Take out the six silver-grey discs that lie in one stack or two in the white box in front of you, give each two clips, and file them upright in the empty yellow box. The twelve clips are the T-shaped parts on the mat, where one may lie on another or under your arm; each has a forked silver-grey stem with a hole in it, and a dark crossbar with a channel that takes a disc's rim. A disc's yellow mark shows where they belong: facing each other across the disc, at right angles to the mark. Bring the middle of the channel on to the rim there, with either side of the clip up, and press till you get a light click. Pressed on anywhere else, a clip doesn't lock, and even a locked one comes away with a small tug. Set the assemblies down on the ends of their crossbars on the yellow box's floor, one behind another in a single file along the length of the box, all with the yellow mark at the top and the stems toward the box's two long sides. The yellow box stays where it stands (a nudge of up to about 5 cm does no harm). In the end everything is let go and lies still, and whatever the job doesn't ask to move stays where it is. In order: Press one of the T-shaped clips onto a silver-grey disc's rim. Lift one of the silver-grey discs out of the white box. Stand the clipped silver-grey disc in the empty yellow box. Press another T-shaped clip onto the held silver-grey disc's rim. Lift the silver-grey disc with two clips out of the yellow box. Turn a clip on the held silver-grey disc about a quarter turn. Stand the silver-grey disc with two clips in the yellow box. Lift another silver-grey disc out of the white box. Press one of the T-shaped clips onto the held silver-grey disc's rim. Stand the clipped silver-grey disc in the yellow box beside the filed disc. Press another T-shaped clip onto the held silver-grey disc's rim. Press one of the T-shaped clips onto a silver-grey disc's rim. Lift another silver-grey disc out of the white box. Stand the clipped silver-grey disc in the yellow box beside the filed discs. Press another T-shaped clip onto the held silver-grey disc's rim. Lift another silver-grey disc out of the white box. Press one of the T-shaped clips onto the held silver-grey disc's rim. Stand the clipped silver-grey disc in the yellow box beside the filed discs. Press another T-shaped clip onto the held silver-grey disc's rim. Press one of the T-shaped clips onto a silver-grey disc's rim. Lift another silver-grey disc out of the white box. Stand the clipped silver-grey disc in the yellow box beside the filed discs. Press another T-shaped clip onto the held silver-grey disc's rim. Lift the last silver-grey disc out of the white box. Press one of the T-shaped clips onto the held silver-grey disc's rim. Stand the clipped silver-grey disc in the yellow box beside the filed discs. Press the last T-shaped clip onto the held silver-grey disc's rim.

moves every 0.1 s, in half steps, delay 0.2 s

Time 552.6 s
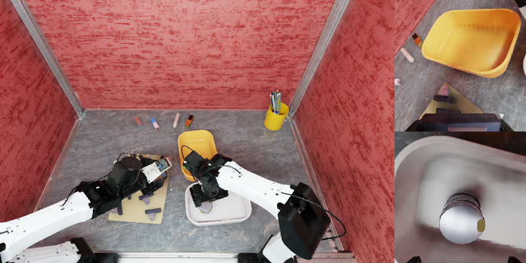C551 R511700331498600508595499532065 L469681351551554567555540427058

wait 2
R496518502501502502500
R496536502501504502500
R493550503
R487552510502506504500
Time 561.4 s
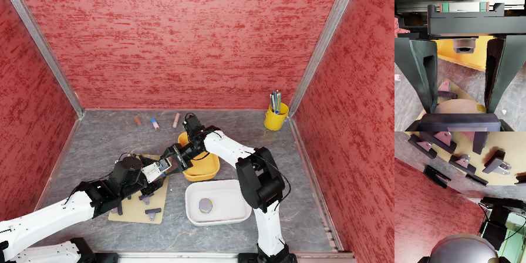C551 R470687356420551470552536422050 L468683352548556568555541427058

R499486498 L497508497
R499486498 L497506497
R499486498 L497506497
R499486498 L498506496
R499488498 L498506496
R499488498 L497506499
R500488500 L496506500
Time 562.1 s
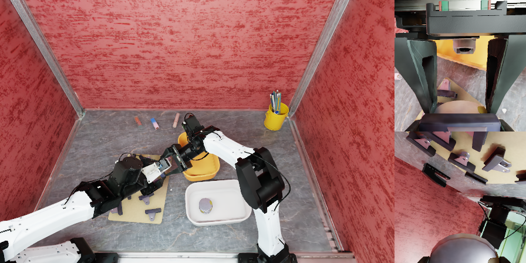C551 R469687356420551469552536422050 L467683352547556568555541427058

R499490498 L497506499
R499490498 L499506498
R499490498 L497506499
R500490500 L497508499
R500492500 L499508498
R500494500 L499510498
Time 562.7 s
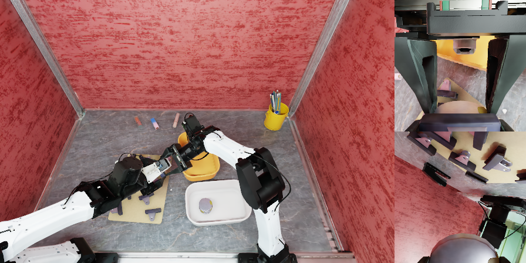C551 R469687355419551470552536423050 L467682352547556568556541428058

R500494500 L499510498
R501502502500500500516 L498506496
R499508503500500500516 L498500496
R500514504499502498511 L501496497
R502528504497502493500 L508484503505502496490
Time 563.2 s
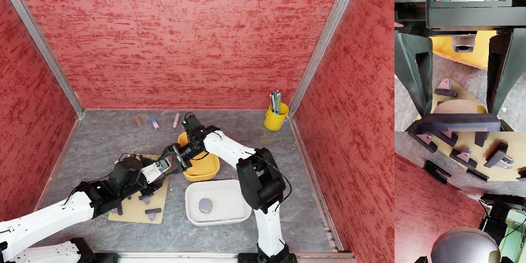C551 R469685355418549469552538423059 L467684351546558567555541427058

R522540517497506484500 L515470511509502490490
R540544527495508478500 L519464514512502486490
R555540531494508472500 L520460517503490472490
R563540536493510468500 L521462519495476459490
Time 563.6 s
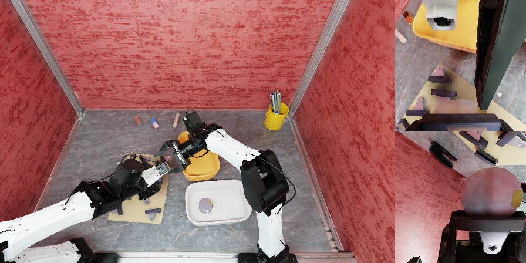C551 R468678354416543468551542425065 L464688350543563565553540426058

R562552528487510460460 L522464521483456440490
R558570512477510451460 L523468523472442425490
R550586511476510445471 L522468525464428411490
R549600518477510440492 L523466527462418401490
